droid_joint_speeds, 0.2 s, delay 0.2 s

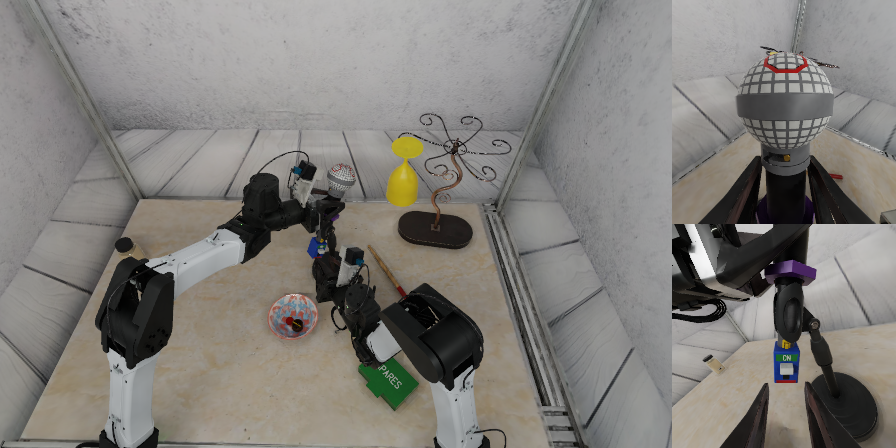R joints 36 115 38 76 8 23, 407 -40 144, 89 46 0, 42 -82 -39, 37. L joints -28 121 93 16 31 -4, 498 -62 261, 49 -85 -16, -84 -52 17, 44. Camera -131 -80 895, 66 2 -75, 2 -100 -1

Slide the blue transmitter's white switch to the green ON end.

[0.00, 0.00, 0.00, 0.00, 0.00, 0.00, 0.61, 0.00, 0.00, 0.01, 0.03, 0.00, 0.00, 0.17]
